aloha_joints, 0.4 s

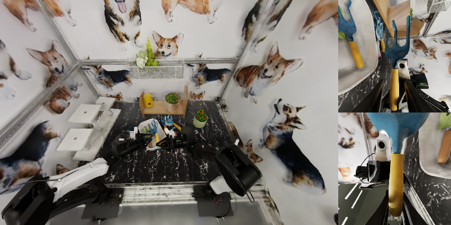R joints 29 88 31 41 -62 73, 225 -4 164, -3 99 -15, 3 -15 -99, 24. L joints -35 69 26 28 15 -79, 272 48 175, 59 -76 -27, 9 -28 96, 40. Camera -50 -55 790, 65 -2 -76, -3 -100 0
[-0.608, 1.210, 0.448, 0.484, 0.270, -1.379, 0.45, 0.499, 1.530, 0.534, 0.716, -1.078, 1.280, 0.27]

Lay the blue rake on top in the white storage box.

[-0.650, 1.346, 0.488, 0.588, 0.261, -1.392, 0.46, 0.499, 1.530, 0.534, 0.713, -1.078, 1.279, 0.00]
